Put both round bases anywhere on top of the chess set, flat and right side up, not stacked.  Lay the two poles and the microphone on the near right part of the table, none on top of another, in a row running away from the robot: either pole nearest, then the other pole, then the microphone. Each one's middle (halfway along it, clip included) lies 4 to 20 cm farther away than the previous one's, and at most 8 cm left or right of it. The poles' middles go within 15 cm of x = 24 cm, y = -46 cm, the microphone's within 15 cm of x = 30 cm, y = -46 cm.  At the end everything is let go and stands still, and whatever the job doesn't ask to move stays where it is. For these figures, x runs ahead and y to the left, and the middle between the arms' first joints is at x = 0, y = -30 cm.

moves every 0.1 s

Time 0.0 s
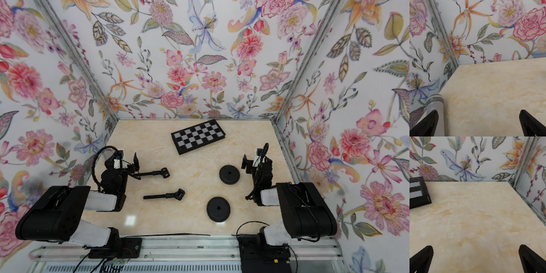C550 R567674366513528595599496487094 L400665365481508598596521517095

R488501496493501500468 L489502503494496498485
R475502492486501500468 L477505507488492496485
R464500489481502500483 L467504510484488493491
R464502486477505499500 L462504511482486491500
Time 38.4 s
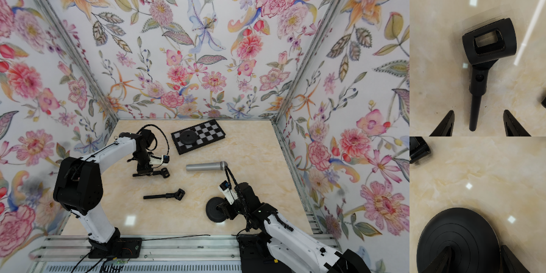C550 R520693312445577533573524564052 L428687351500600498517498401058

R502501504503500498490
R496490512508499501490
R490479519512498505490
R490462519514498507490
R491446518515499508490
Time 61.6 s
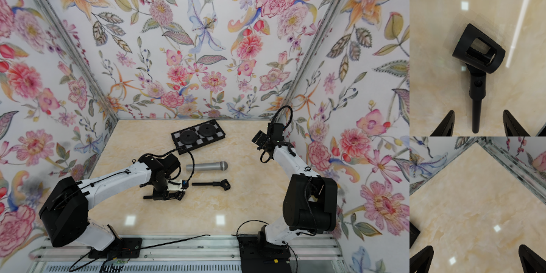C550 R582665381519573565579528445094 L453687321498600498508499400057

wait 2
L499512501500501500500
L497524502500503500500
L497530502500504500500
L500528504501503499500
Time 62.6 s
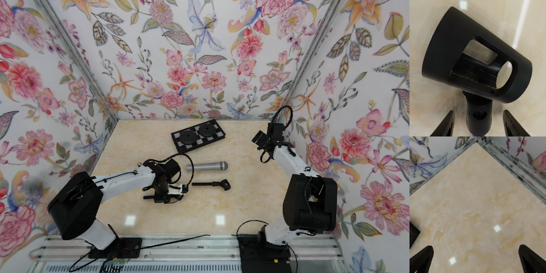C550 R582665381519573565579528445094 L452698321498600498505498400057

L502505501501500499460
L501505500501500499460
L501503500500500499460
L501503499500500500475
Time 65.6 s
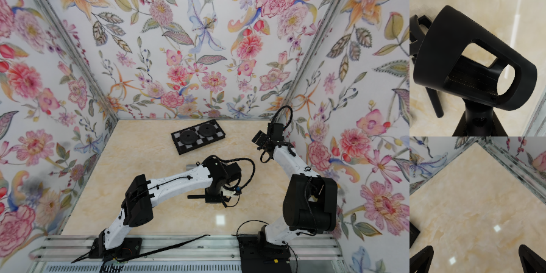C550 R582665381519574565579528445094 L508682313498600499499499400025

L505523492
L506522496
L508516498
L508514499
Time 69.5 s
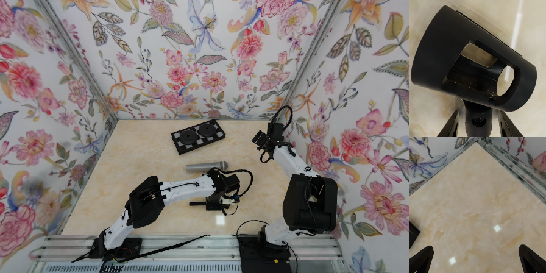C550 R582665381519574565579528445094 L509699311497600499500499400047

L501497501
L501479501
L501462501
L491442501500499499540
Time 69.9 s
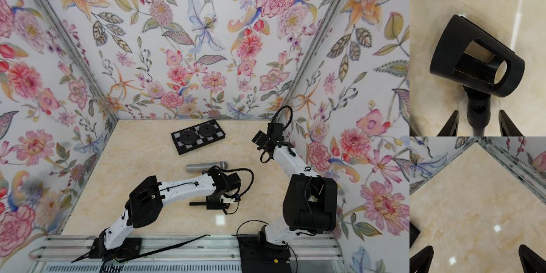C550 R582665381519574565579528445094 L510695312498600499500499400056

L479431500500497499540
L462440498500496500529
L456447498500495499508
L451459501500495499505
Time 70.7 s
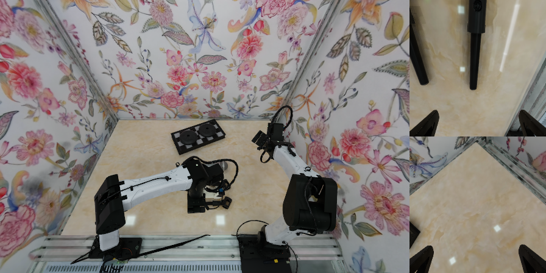C550 R582665381519574565579528445094 L488677310494600497507498400094

L468479503502497496500
L468479503502498495500
L466481502502498496500
L459483502501498497500
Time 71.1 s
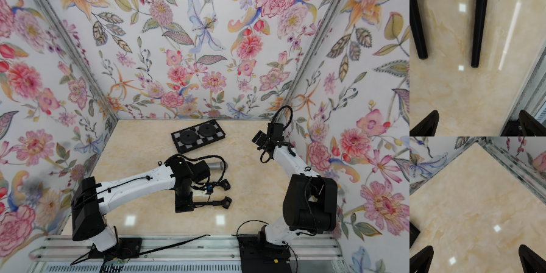C550 R582665381519574565579528445094 L477674310495600497512498401094

L466483502502498497500
L471483502502499497500
L474486500
L474488500
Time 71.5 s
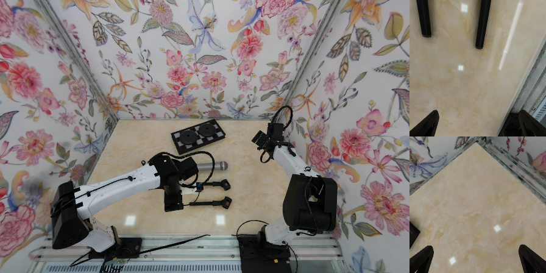C550 R582665381519574565579528445094 L469671310497600498514499401094

L476489500
L479489499
L482490499
L484490499
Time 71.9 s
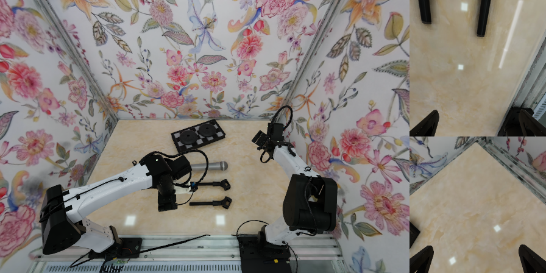C550 R582665381519574565579528445094 L464669310498600498514499401094

L485491500500500499500
L485491500
L484491499
L487492498
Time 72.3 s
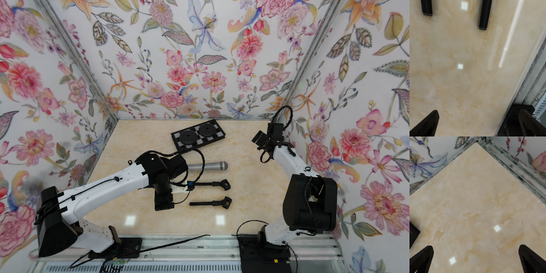C550 R582665381519574565579528445094 L461669310497600498515499401094

L490492498
L493493498
L494493499
L494493499
L494493499
L494493499
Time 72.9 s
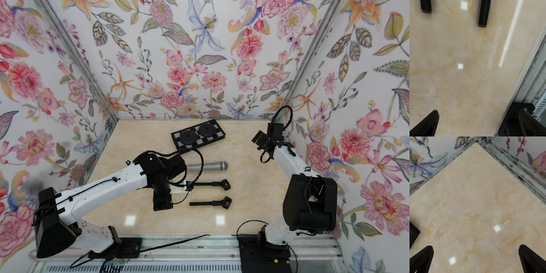C550 R582665381519574565579528445094 L460668310497600498514498401094

L495493499
L496494499
L497497498
L499499499
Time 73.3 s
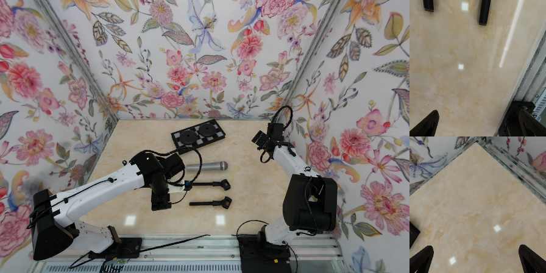C550 R582665381519574565579528445094 L459667310498600499514499401094

hold
hold
hold
hold
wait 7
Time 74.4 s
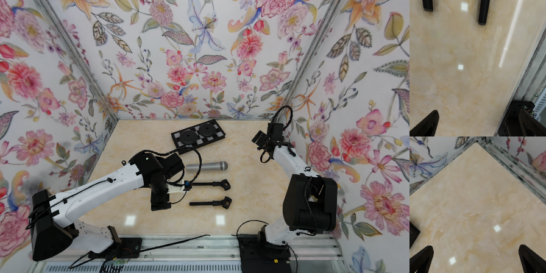C550 R582665381519574565579528445094 L459667310498600498514499401094

hold
hold
hold
hold
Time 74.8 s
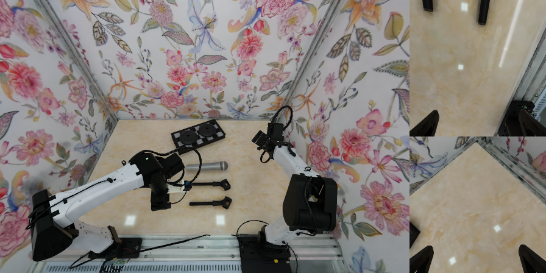C550 R582665381519574565579528445094 L459667310498600498514499401094

hold
hold
hold
hold
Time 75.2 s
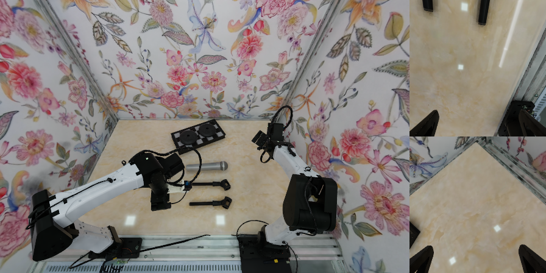C550 R582665381519574565579528445094 L459667310499600498514499401094

done
